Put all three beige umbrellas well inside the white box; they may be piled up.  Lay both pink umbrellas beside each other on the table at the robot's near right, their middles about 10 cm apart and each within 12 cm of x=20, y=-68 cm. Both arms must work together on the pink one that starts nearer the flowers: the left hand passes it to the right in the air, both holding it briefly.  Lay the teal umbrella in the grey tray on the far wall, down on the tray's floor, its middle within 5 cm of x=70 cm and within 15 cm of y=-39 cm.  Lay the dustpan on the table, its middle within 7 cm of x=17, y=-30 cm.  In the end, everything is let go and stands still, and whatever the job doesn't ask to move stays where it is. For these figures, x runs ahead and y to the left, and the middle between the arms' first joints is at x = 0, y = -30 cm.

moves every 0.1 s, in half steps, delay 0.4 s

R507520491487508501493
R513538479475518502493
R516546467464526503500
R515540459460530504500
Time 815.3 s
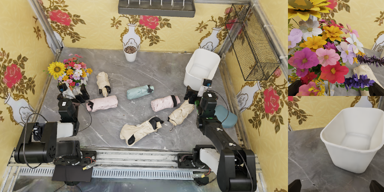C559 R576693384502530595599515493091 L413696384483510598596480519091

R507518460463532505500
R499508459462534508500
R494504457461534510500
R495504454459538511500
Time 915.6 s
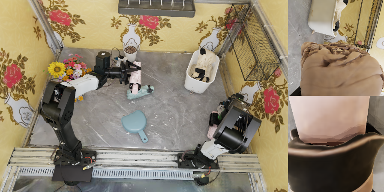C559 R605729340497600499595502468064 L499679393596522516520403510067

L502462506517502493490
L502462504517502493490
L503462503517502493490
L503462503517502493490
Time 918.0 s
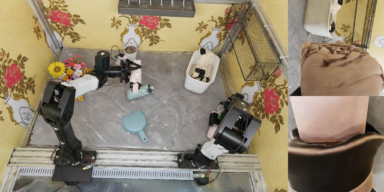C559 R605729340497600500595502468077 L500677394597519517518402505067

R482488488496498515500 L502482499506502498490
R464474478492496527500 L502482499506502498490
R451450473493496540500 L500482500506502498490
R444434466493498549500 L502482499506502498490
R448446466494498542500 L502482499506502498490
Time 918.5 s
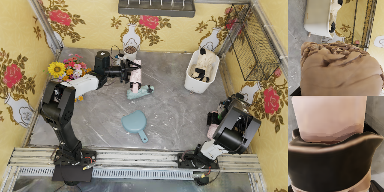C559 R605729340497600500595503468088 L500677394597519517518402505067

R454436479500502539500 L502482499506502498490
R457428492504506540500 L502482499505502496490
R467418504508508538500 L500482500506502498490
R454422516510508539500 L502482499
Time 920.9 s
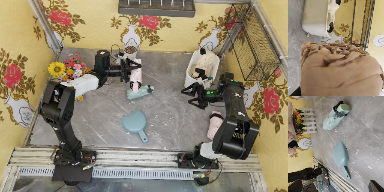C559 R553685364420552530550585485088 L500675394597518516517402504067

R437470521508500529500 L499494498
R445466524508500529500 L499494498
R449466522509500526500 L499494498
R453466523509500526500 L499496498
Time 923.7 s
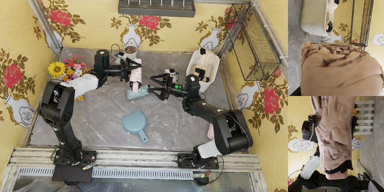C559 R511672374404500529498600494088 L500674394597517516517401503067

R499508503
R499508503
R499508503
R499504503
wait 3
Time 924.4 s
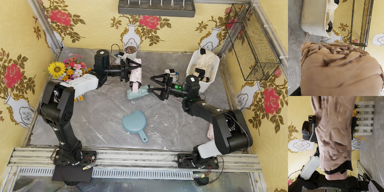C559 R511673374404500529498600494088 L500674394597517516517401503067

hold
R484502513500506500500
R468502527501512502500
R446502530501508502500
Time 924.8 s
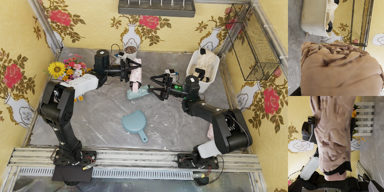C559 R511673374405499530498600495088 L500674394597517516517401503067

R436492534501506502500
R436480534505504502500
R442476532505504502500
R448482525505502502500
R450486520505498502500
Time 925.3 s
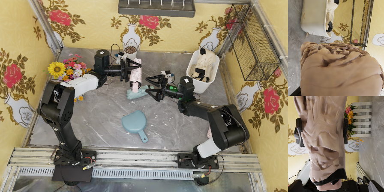C559 R505677376405501531499600492088 L500674394597517516517401503067

R467488514503500503460
R482490510503500501460
R494504507497500497460
R495508504497500497460 L502498499
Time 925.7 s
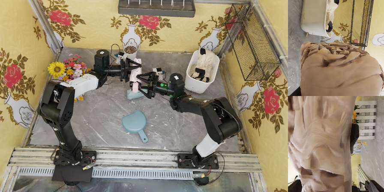C559 R494676379405501530498600493088 L500674394597517516517401503067

R495508504497500497460 L503496501
R495508504495500498460 L503496501
R495508504 L502498499
R495508504 L502496499
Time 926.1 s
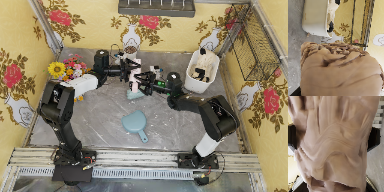C559 R492673380405498530496600496066 L499675394597518516518402503067

R495508504 L503496501
R495508504 L503496501
R495508504 L503496501
R495508504 L504498498
R497508503 L504496498499500498525
R499508503 L506498498499500498525
R499508503 L506498498499500498522
R501492502 L503500497
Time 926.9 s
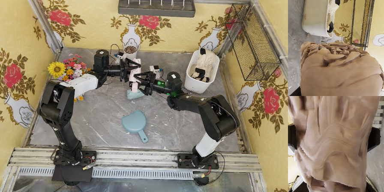C559 R492673380405498530496600496066 L499675394597518517518402503067

R503492501 L503500497
R502492499 L505500496
R514516492492500486490 L485508500502490506500
R527540482482498473490 L466514506504478514500
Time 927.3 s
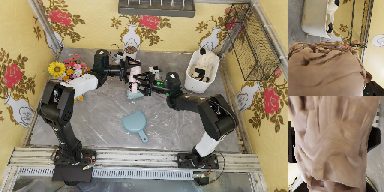C559 R491675380405500530498600493066 L499674394597517517517402503091

R548542475480498465490 L435510502508466518500
R563536470484500463490 L414494503516458521500
R560530478487502471490 L420486511519462518500
R560526478491502474490 L415492511518462521500
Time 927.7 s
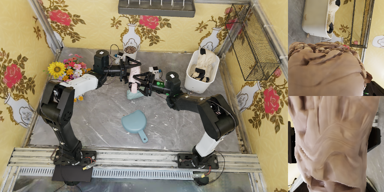C559 R491676380404503529500600492066 L499676394597519518518402505091

R556506473503498477490 L416528502506460524500
R550482474513496484490 L421556499493462525500
R552472475519496483490 L415552496494460527500
R554474474518494481490 L412542493497458528500
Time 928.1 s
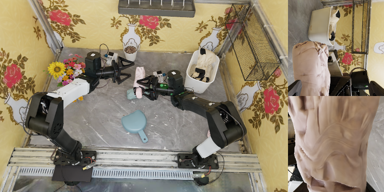C559 R498685376407523528517596478066 L490669392592520534522403497092

R548472479519494483490 L420546491495462524500
R551472482518496481490 L416544488496460526500
R555472480519494479490 L411548486496458526500
R549468483521494482490 L419552489493462525500
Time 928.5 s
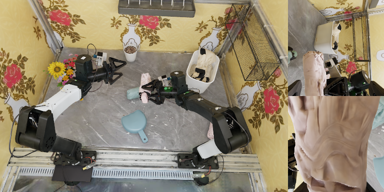C559 R505690372411537526530591471066 L479667390584523550529405495092

R555474480519494479490 L415546485493460525500
R560482478517494473490 L412544484494458527500
R555480480516494478490 L419550485491462526500
R561484480517494473490 L414546483493460525500
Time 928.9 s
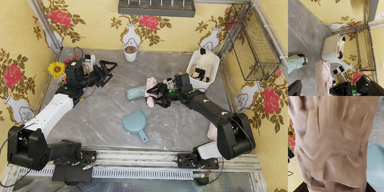C559 R513693368417549525542586469066 L468664386572525565537407494092

R568488477517494469490 L411546480494456527500
R560484483517494473490 L419552485491460524500
R566488482517494469490 L416546482491460524500
R573494481515494465490 L409544481491458526500
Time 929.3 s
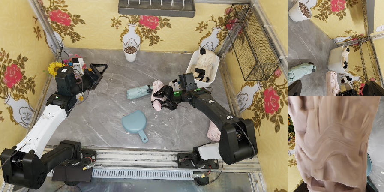C559 R522696364425562523554578468066 L458661382559524577544410494092

R563490485515494469490 L421550484488462523500
R569494483514494468490 L419544479493460523500
R573498483513494464490 L414542478493458525500
R562492488513496470490 L422546486490462522500
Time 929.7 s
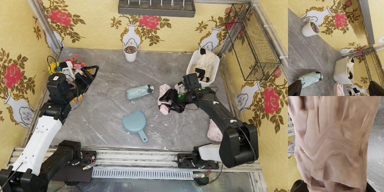C559 R532699360437574522567567469066 L448658377544521587550414496092

R568496486512496467490 L421542484492462521500
R573502483511498465490 L420538482494462520500
R564498487511498469490 L430538485493466518500
R570506485509498466490 L440536487491472515500
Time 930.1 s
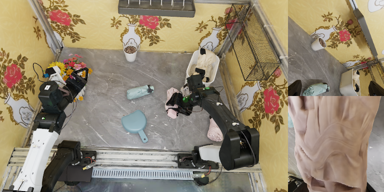C559 R543703357452585521579553469066 L437654371527515595556417497092

R575516478505498461490 L447540495488476512500
R567516479505500467490 L455544498485478511500
R573520477504502463490 L470546502483484507500
R579522476505502461490 L481552506481490506500
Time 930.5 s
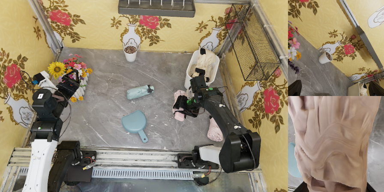C559 R552705354467592521587538469066 L428651367512509599561421500092

R567516484505502467490 L482552510481492506500
R562522482504500470490 L484552509481492506500
R554528483503498472490 L484550509482492504500
R552536484506496480490 L487550510482492504500
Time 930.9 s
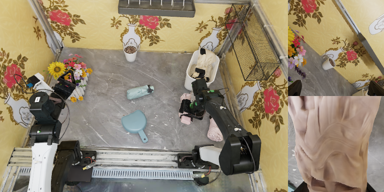C559 R562709351484597519593522469066 L424650365505507600563422502092

R551534491510494487490 L487550510482492504500
R549530503517498493490 L484548509482492504500
R542526512519500494490 L484548509482492504500
R533520516518500496490 L486548508482492504500
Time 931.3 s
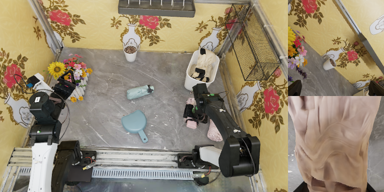C559 R570715347499599516595506469066 L423650365504507600563422503092

R521516513514498498490 L487548510482494504500
R512512508510498498490 L487548510482494504500
R505512502506498499490 L487548510482494504500
R504510498 L487548510482494504500
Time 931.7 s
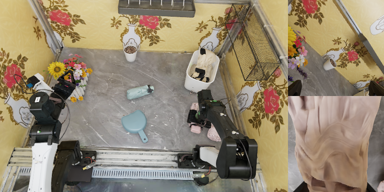C559 R577722344502599516595503468066 L423651365504507600563422503092

R505512496503500501490 L487548510482492504500
R504512494 L487548510482492504500
R504512494500500500490 L487548510482494504500
R503512492 L484548509482492504500
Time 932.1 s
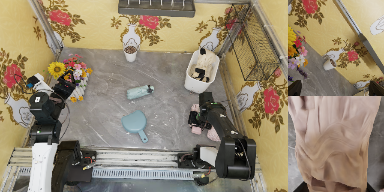C559 R578725344503598518595503468066 L423651365504507600563422503092

R504510489 L487548510482494504500
R503510488 L487548510482494504500
R503510486 L489548509482494504500
R503510486 L487548510482494504500
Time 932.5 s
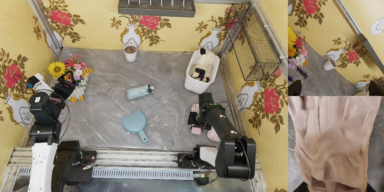C559 R579726344503598518595503468066 L423651365504507600563422503092

R503510486 L487548510482494504500
R503508486 L489548509482494504500
R502508484 L487548510482494504500
R502508484 L487548510482494504500
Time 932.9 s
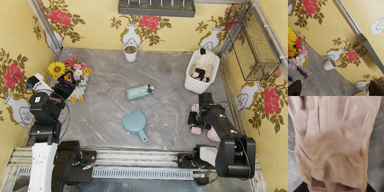C559 R579726344503598519595503468066 L423651365504507600563422503092

R503508486 L487548510482494504500
R503508486 L487548510482494504500
R503508486 L487548510482494504500
R503508486 L489544509484494503500
R502508484 L491540508486494502500
R502508484 L491538508486496504500
R502506484 L492536508486496504500
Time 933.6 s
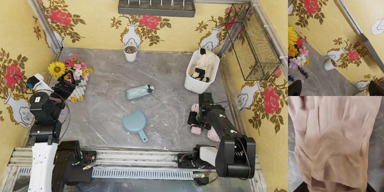C559 R579726345503598519595503468066 L423651366503508600563423504092

R502506484 L492534508486496504500
R502506484 L492534508486496502500
R502506484 L492534508486496502500
R502506484 L492532508488496503500
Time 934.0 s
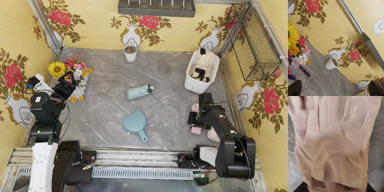C559 R579726345503598520595503469066 L423652366503509600563423505092

R500506485 L492530508488496503500
R501506487 L492530508488496503500
R499506487 L492530508488496503500
R499506487 L492530508488496503500
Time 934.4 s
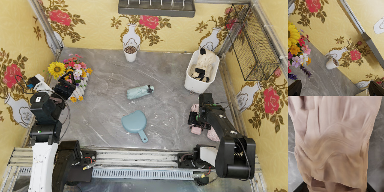C559 R579726345503598520595503469066 L423653366503510599564423506092

R499506487 L492530508488496503500
R499506487 L492528508488496503500
R499506487 L493524505492496501500
R499506487 L494514502
R500506489 L496508502
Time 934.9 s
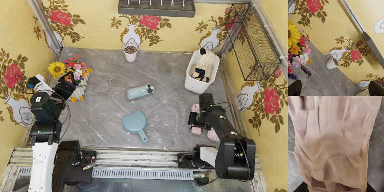C559 R579726344503598520595503469066 L423653366503511599564423506092

R499506487
R500506489
R499506487
R499506487496500500525
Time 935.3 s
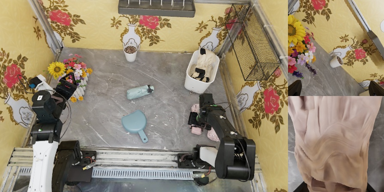C559 R579726344503598520595503469066 L422656366502515599564424510092

R500506489496500500525
R500504489496500500522
R501492508
R502488519506500499500
R501488522509500500500
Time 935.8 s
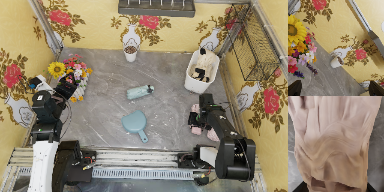C559 R579727343503598519595503468079 L422657367501515599564424511092

R500474500497508503500
R497462477485516505500
R495428483485526506500
R495402498491534508500
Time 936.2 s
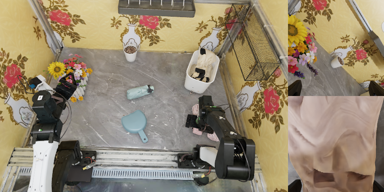C559 R579729340503599514595502468090 L421657367501515599564424511092

R488386532501544508500
R479384553508552508500
R460410563507548510484
R446434567503544512484
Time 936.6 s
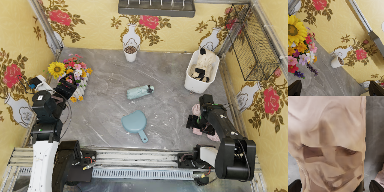C559 R579724336502600505593500462090 L421657367501515599564424511092

R439452566501540513491
R455464552504532509500
R450468557506530508500
R442470562505532511500
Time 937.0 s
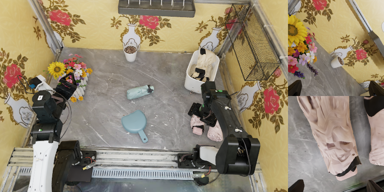C559 R576708343501600506583502444079 L421657367501515599564424511092

R429470577503532512500
R442474567505528511500
R440476563505528511500
R436478563503532512500
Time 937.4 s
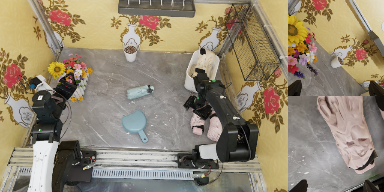C559 R569705350499600503574503433075 L421657367501515599564424511092

R424478575501532513500
R440482559502526510500
R440484557500528511500
R436482558498530512500
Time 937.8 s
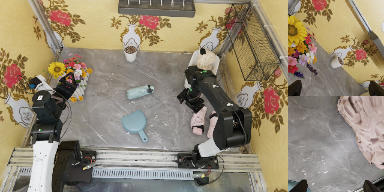C559 R561704358496600501565503424075 L421657367501515599564424511092

R423480573499534513500
R417484575497534514500
R417484569495536513500
R418484566494536511500
